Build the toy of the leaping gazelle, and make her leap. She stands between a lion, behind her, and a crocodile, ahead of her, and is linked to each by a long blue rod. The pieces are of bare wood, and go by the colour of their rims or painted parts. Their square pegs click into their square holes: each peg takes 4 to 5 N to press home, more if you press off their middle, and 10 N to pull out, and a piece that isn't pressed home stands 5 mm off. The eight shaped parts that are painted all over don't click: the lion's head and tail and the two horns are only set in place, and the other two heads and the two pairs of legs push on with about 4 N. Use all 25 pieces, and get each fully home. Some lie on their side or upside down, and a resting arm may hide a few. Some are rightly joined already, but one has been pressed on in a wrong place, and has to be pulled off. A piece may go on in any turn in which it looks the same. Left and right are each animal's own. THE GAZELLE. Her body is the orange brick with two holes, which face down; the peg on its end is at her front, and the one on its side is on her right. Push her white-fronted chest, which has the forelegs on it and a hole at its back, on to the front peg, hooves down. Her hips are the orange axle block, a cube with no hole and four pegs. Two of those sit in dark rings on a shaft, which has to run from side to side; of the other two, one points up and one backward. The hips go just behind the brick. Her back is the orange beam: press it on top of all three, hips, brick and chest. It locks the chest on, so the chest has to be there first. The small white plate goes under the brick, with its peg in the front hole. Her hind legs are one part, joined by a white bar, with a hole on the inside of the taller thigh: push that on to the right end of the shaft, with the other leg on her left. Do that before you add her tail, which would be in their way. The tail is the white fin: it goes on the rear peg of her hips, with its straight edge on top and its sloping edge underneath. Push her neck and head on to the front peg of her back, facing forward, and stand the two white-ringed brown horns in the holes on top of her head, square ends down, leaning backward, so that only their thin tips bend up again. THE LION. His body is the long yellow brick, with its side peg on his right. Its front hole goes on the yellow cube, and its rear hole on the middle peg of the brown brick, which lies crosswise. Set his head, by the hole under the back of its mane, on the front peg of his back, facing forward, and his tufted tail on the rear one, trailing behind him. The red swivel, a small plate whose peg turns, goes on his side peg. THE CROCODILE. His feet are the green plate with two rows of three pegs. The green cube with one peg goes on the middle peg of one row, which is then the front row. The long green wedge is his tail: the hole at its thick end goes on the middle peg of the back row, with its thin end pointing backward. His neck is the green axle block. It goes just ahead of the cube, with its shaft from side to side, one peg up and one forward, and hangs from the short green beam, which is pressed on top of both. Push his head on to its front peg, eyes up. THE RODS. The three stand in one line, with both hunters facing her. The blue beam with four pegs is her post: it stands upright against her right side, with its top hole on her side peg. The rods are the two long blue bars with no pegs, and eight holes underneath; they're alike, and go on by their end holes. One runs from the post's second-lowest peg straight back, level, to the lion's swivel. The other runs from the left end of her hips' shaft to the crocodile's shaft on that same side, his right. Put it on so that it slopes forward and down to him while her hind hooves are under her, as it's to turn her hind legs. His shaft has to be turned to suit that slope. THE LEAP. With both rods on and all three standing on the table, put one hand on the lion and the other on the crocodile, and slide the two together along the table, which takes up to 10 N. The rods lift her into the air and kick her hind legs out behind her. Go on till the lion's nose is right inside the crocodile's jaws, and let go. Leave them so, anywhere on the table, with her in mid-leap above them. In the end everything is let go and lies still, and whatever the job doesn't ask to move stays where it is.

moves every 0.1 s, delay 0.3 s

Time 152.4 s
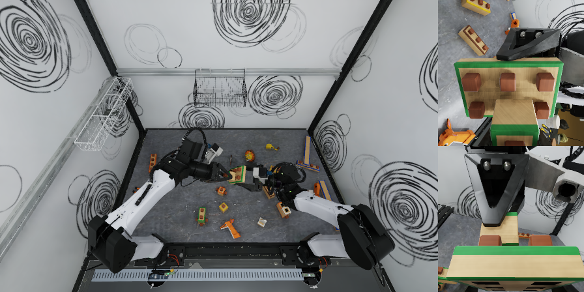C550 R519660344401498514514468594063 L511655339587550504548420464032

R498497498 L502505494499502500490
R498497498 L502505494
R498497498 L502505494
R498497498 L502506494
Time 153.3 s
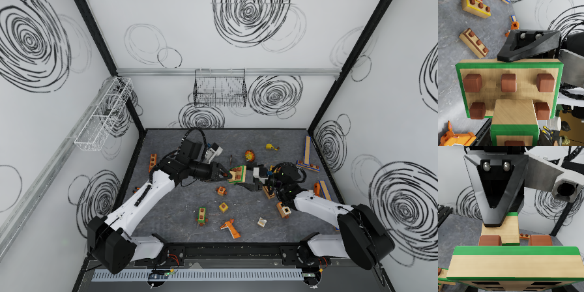C550 R519659345401497514514467593063 L511654339587549505547420463032

R499499498 L502507495497502501490
R499503499500500499490 L494499498499501500490
R500506501499501499490 L487491501501499500490
R501507501 L487490501
R501507502 L489490500
R502511504496502497490 L493491499
R502512504495502497490 L495492498
R502511503496501497490 L496492498
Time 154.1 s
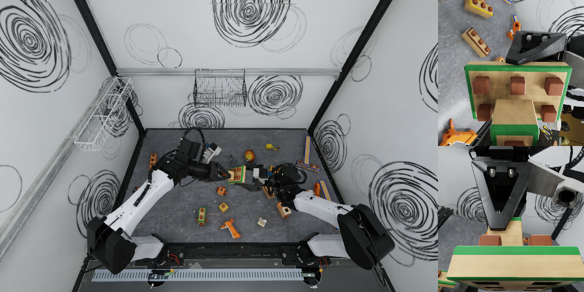C550 R518657344401495513514464592063 L509654340586550506549420464032

R502509503496501497490 L494499497498501500490
R501508503496501497490 L492505495496501501490
R501508503497501498490 L491509494494501501490
R502507503497502498490 L491511494493501502490
R502508504497502498490 L492510495494501501490
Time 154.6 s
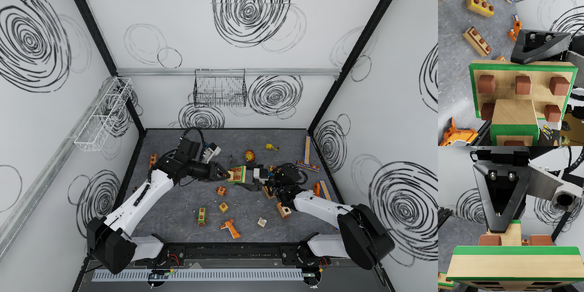C550 R518657343401494512514464592063 L509654339586551505549420465032

R502508504496502497490 L494508495495501501490
R502509504496502497490 L495507496496501500490
R502509504496502497490 L498503496497502500490
R502509504496502497490 L500501496499503499490
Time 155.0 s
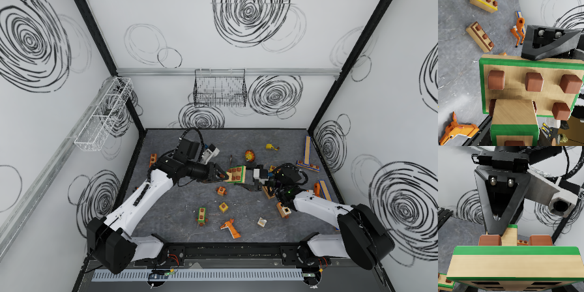C550 R518656343401494512513463592063 L507656339585552504550420467032

R502509504496502497490 L502498496500504498490
R502509504496502497490 L502498497500504498490
R502509504496502497490 L503496498501504498490
R502507504497501498490 L504494498502504497490
R502505503498501498490 L503493498503504497490
R502504503 L503492499503503497490
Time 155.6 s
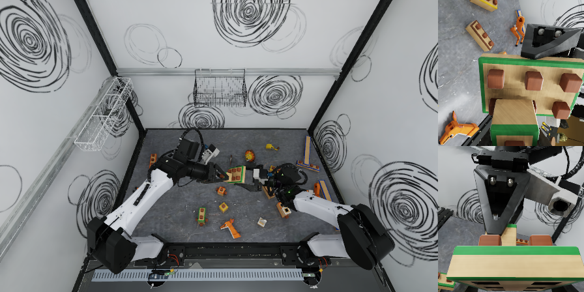C550 R518657343401495512513464592063 L508656339585552503550420467032

R502504503 L502492499502503497490
R502502503 L502493499502503498490
R502502502 L501493499502502498490
R502502502 L501493499502502498490
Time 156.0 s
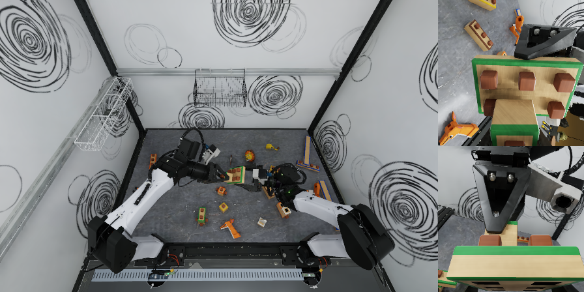C550 R518658343401496512513465593063 L508656339586552503549420466032

R502501502 L501494499502502498490
R502501502 L501493499502502498490
R502501502 L501493499502502498490
R502501502 L501494499502502498490
R502501502 L501494500502502498490
R501501502 L500494500502502498490
R502500502 L500494500502502498490
R502500502 L500494499502502498490
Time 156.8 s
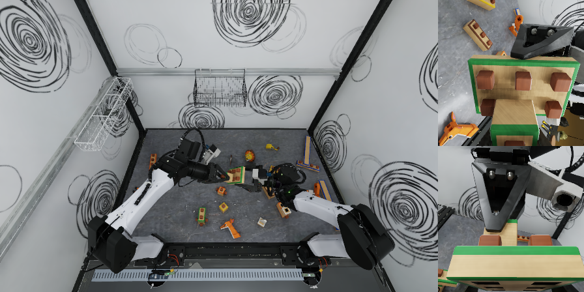C550 R518659343401496512513465593063 L508656338586551502549420466032

R502500502 L500494500501502498490
R502500502 L500494500501502498490
R502500502 L500494500502502498490
R501500502 L501494499502502498490
L500494500501502498490
L500494500501502498490
L500494499501502498490
L500494499501502498490
L500494499501502498490
L500494500501502498490
L500494500502502498490
L500494500
L500494500
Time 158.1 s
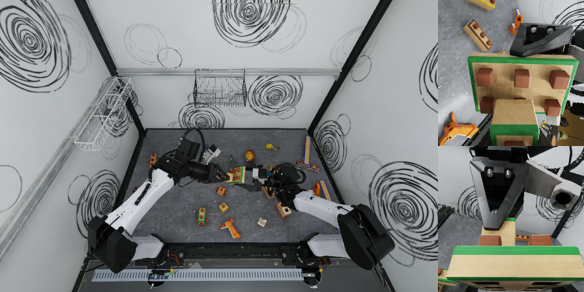C550 R518659344401497513513466593063 L508656338586551502549420466032

L500494500
L497495499501500498490
L494496498502498498490
L491496497502497498490
L492497497502497499490
L493497499
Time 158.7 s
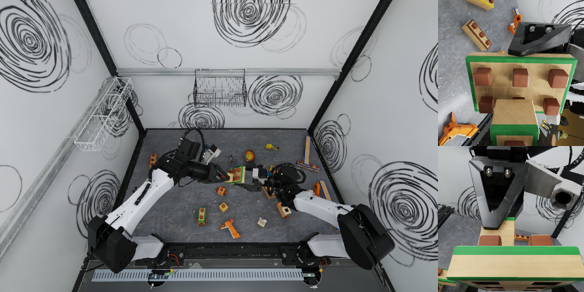C550 R518659344401497513513466593063 L508656338586551502548420465032

L498499502500499499490
L501500503
L504499503500500500490
L504500503
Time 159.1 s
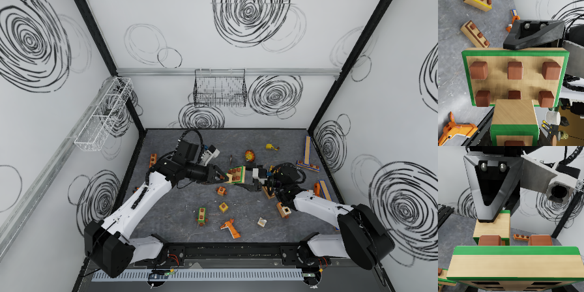C550 R518659344401497513513466593063 L508655337587550503547420464032

L502500503
L501498503
L500496503
L500496503
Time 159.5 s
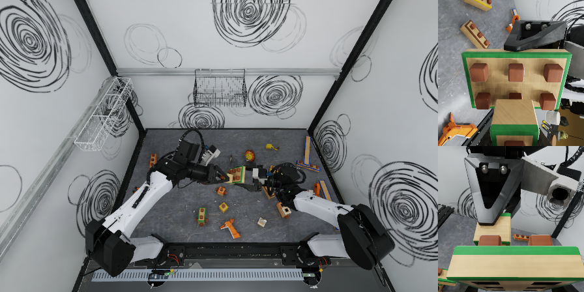C550 R518659344401497513513466593063 L508656337586550502548420464032

L500496503
L500496503
L500496503
L500496503
L500498503
L500499502
hold
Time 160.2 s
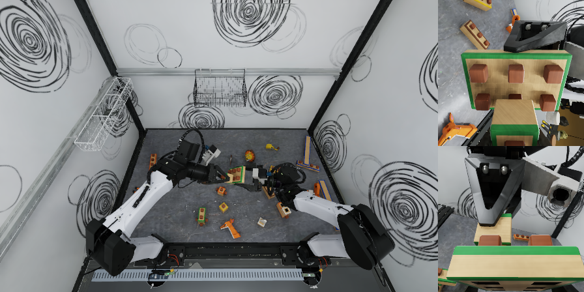C550 R518659344401497513513466593063 L508655337587550503547420464032

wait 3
L501501501
L502501501500501500490
L502501501
L503501500
L503501499
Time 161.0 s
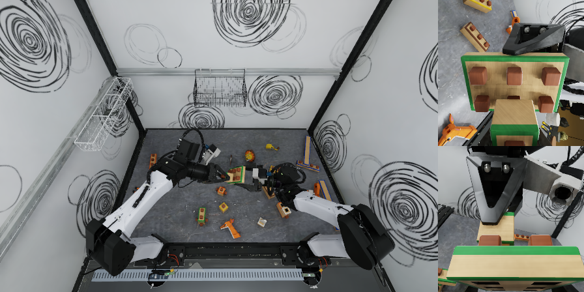C550 R518659344401497513513466593063 L509655338587550503548420464032

L503500499
L502501499
L502501500
L503502500500501500490
